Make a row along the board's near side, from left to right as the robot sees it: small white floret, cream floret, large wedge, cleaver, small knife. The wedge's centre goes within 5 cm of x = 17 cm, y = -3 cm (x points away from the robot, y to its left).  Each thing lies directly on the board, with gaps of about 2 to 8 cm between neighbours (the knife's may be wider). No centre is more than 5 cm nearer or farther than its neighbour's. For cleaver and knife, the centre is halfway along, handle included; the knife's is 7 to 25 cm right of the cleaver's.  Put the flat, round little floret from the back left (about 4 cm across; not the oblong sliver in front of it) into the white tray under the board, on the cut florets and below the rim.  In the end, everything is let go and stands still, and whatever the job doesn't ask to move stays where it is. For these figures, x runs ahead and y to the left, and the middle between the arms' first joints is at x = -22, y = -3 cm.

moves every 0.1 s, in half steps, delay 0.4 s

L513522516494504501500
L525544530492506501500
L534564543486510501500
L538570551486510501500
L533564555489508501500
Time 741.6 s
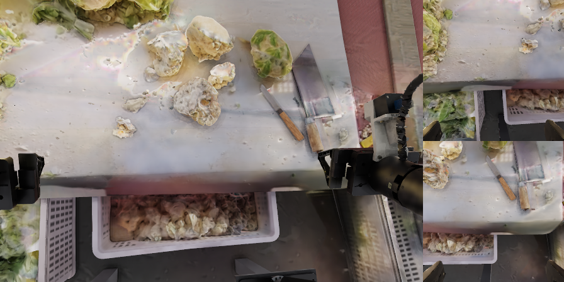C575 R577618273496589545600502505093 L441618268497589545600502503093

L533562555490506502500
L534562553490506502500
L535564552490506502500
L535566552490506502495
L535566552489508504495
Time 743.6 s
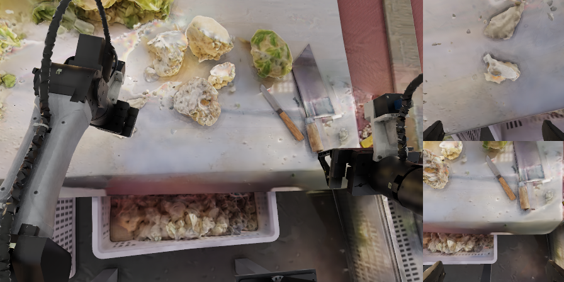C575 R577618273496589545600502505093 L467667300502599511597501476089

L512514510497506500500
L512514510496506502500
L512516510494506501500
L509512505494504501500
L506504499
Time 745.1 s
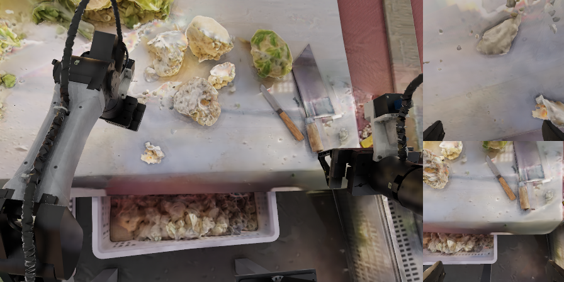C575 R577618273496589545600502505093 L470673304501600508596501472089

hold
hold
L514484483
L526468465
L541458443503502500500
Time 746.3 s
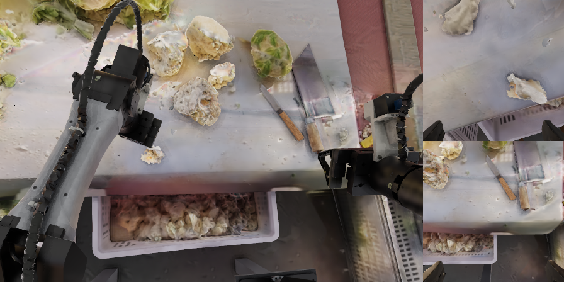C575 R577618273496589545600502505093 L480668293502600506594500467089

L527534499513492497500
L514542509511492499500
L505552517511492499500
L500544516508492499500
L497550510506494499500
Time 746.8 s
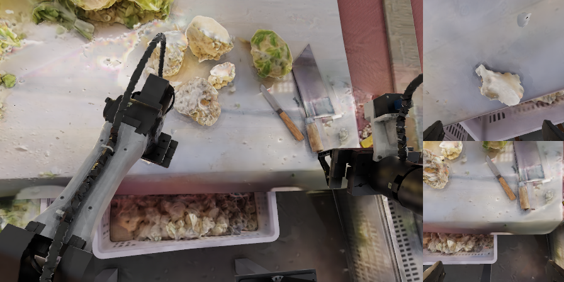C575 R577618273496589545600502505093 L488677284501600502594500466089

L498552512504496501500
L497540507
L497540507
L496538505
L495532503
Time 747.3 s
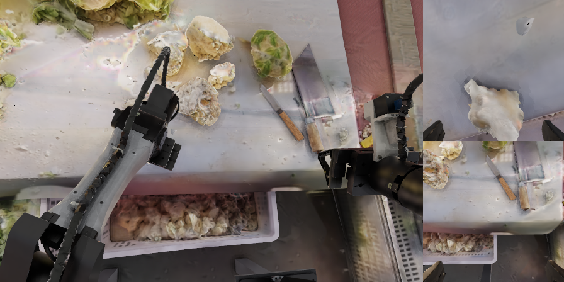C575 R577618273496589545600502505093 L490685285501600505594500467089

L494524501
L496516499
L493510499502496501495
L494510498502496501495
L493512497500496500492
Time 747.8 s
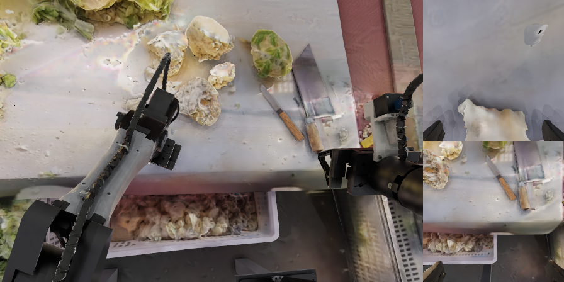C575 R577618273496589545600502505093 L490691286501600506594501467089

L494508498500496500492
L496504499500496500492
L499500502500498500492
L497500500500498500492
L498500499500500500492
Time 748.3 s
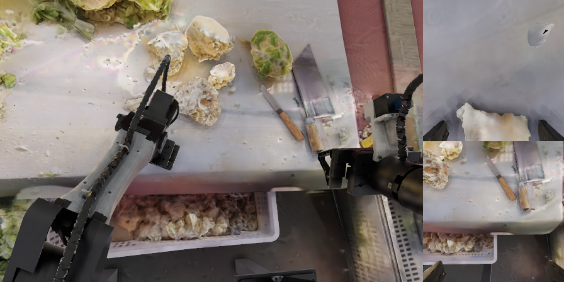C575 R577618273496589545600502505093 L490692286501600506595501468080

L498500499500500500492
L498500499500500500492
L500498500500500500492
L500498500500500500492
L500498500500500500492
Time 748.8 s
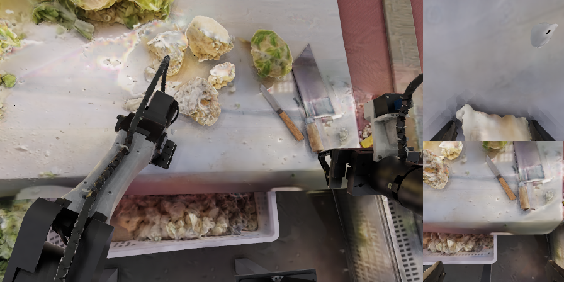C575 R577618273496589545600502505093 L490692286501600506595501469065

L500498500500500500492
L500498500500500500495
L500500500500500500495
L500476500500500500506
L500456500
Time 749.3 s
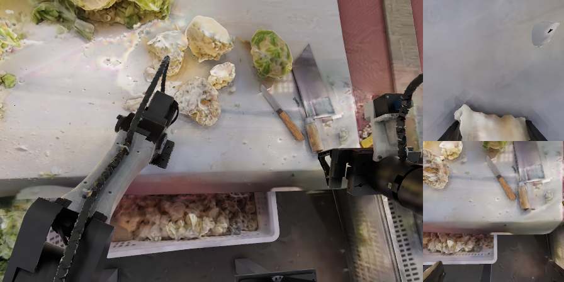C575 R577618273496589545600502505093 L490692286501600506595501469057

L502456501
L503458505
L504464508
L504466508507500498500
L504466511507500498500
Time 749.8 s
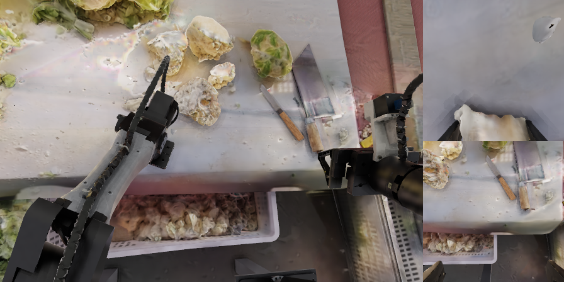C575 R577618273496589545600502505093 L490692285500600505595501469057

L503468513508500496500
L503472513507500498500
L504482508
L503494503
hold
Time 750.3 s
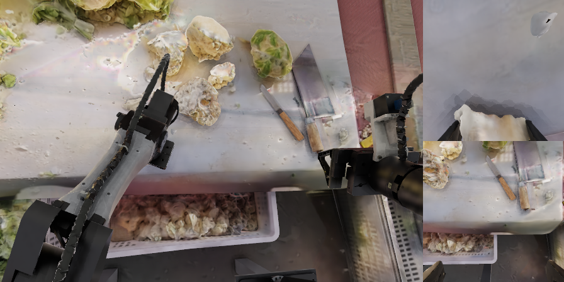C575 R577618273496589545600502505093 L490690285500600504595501469057

L497504497
L498504499
hold
hold
hold
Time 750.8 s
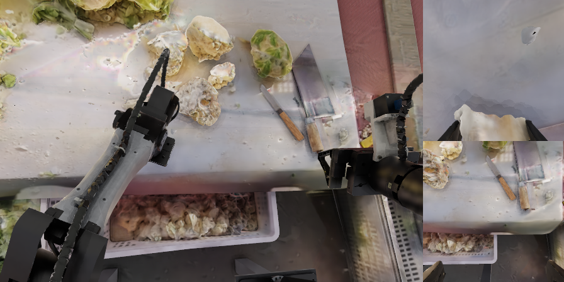C575 R577618273496589545600502505093 L490686286501600507595501469057

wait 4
L472502506
L445502514
L420500520
L408500521498500499500
L414498518
L421496516
L422496517500506497500
L424496518500506497500
L423494522500506497500
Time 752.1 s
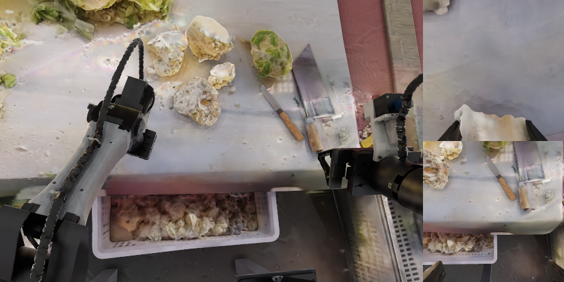C575 R577618273496589545600502505093 L477687290500600507596502472057

L423494525500508497500
L425496526498508496500
L430506520497508495500
L439514515494508495500
L451516509494508495500
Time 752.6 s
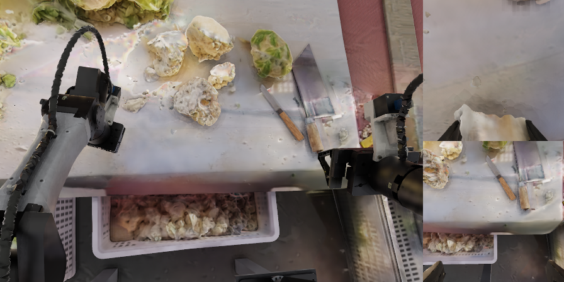C575 R577618273496589545600502505093 L459685294499600508596503474057

L468514508494508495500
L482524506495506493500
L493532505495506493500
L497540503495504493500
L498538506498504493500
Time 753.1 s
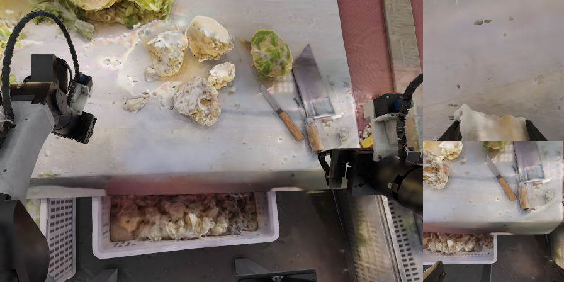C575 R577618273496589545600502505093 L444684298498600509596504474057

L499532504498502493500
L499534504498502493500
L503538503498502493500
L506542499498502493500
L505540497497502495500
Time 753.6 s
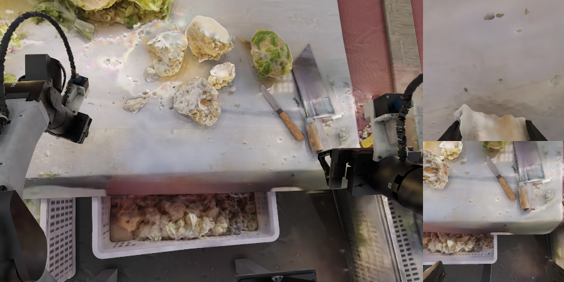C575 R577618273496589545600502505093 L442686298499600508596504472057

L505536497495502493500
L504530498495502493500
L504528498497502495528
L506524499498502493528
L506522499498502493517
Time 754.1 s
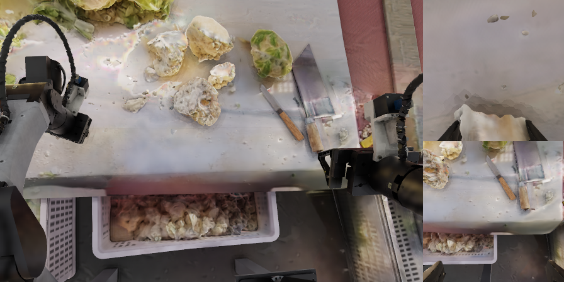C575 R577618273496589545600502505093 L441689299499600508596504472057

L504522495497500495500
L502516494
L501510496
hold
hold
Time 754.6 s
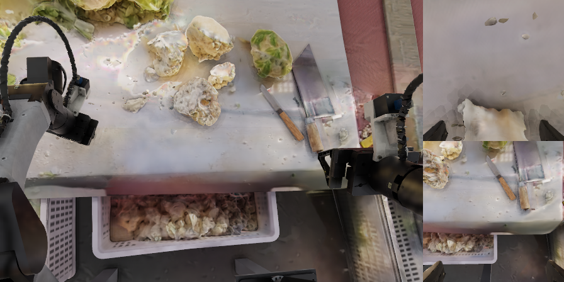C575 R577618273496589545600502505093 L442691299500600508596502471084

hold
hold
L499470494
L498438493
L499394494507500498500
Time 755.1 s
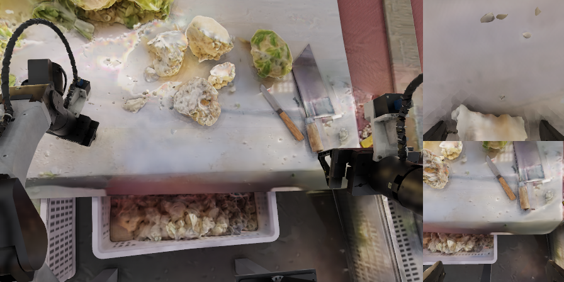C575 R577618273496589545600502505093 L442692299501600507596501471084

L498350499519500495500
L522364523528502494495
L547398543529502495495
L570446557525502495500
L561472542515500494500
L563476553518500494495
L562476566522496495495
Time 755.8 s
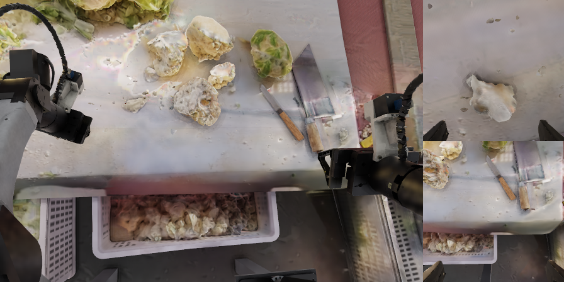C575 R577618273496589545600502505093 L442678299503599513596500472081

L569478577525496495500
L559478563522496495500
L561478565522498495500
L563478569523496493500
L572478579526496493500
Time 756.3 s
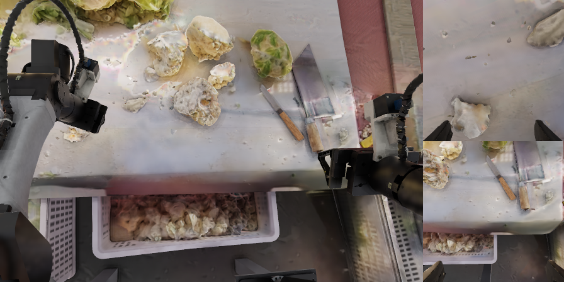C575 R577618273496589545600502505093 L453676306506598520595500470075

L561478565523496493500
L564482564523498493495
L564484570525496495495
L569486577526496493495
L562484566525496495500
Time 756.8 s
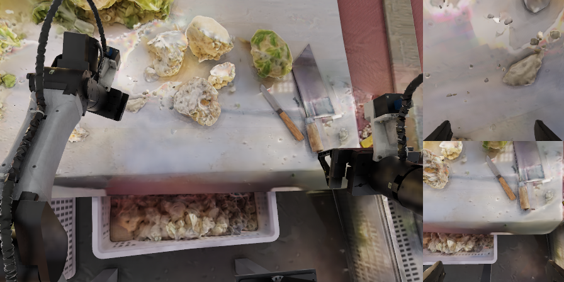C575 R577618273496589545600502505093 L465676315509595528595500470075

L549486560524496496495
L537486559524496496500
L532488559523496498500
L531488554521496496500
L531482548520496498500
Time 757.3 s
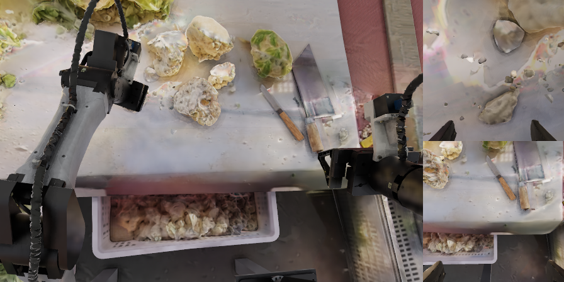C575 R577618273496589545600502505093 L476679323513593536595499469068

L527478543520496498500
L524476543518498499500
L523478542518498499500
L524482540517498498500
L524482537517498498500
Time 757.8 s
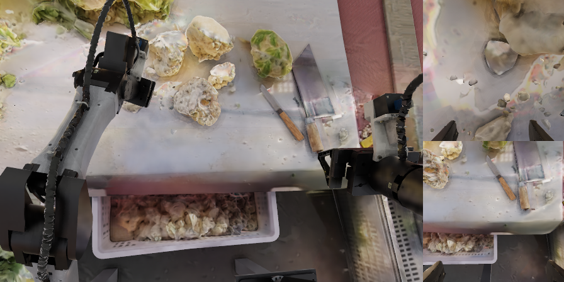C575 R577618273496589545600502505093 L480683328514590540595498470065

L520478532516498500500
L517474529516498500500
L514472527513496500500
L513474526513496500500
L512474523512496502500
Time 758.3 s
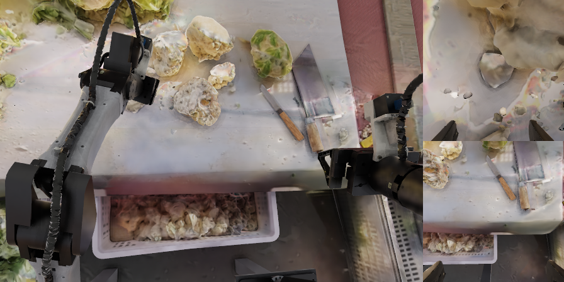C575 R577618273496589545600502505093 L482684331515589543595498469065

L512474523512498502500
L511476522510498500500
L506482515507498501500
L499494507
hold
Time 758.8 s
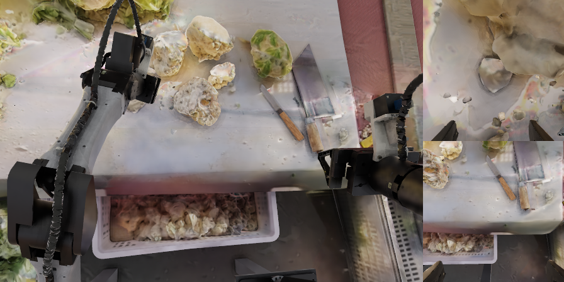C575 R577618273496589545600502505093 L483683332515588545595499470065

hold
hold
hold
L504528511507502498495
L507554523515502494495
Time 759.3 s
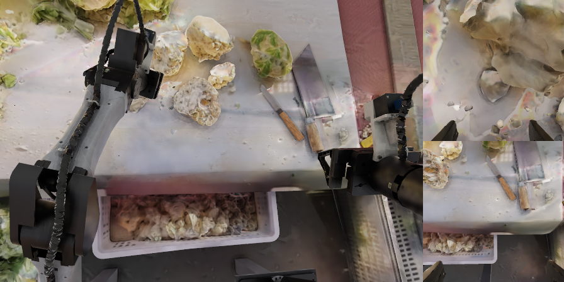C575 R577618273496589545600502505093 L484680335514586549596501471065

L510572532512502494500
L512578533505500497500
L511558534
L512530536507500498500
L509526518
L505526504
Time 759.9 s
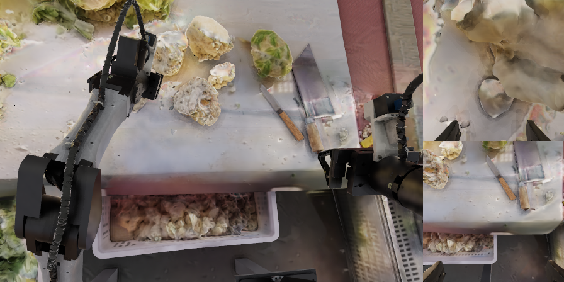C575 R577618273496589545600502505093 L485689338515584553596501471061

L504526495496502499495
L503526493494502501495
L502526491494502501492
L502526491494502501492
L500526490494502501492
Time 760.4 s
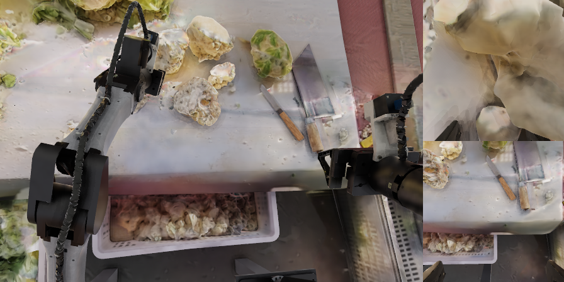C575 R577618273496589545600502505093 L486692344516581557596501471060

L500524487492502501492
L499524486492500501492
L499524486490500502492
L497524485490500502492
L498524483490500502492
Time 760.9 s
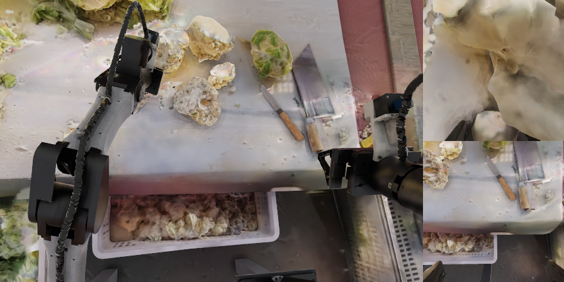C575 R577618273496589545600502505093 L487692345516580558596501471046

L497524482490500502495
L497524482490500502495
L493516471490500502506
L486510463492500501500
L484508456492500501500
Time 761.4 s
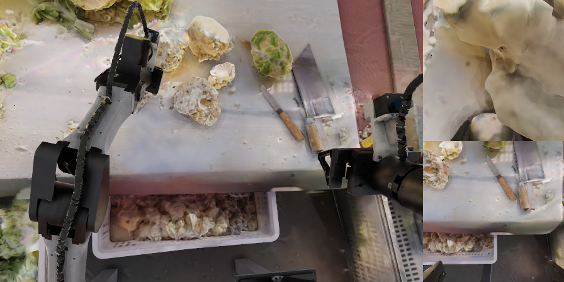C575 R577618273496589545600502505093 L487692345517580558596501471040

L481490451490500502500
L476474444486500504500
L477474448485500503500
L481476459487500503500
L485474470492500501500
